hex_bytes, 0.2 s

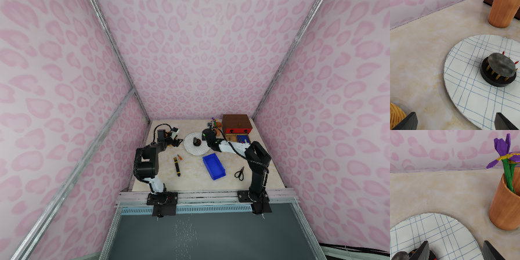R 95 731 588, -7 44 89, 100 7 4, 51. L -139 773 558, 61 50 62, 74 -7 -67, 69. Camera 887, 0 77 64, 100 1 0

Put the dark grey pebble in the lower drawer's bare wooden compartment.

7816AA7CC7E173E80370B7B375D7919457EA73C42B
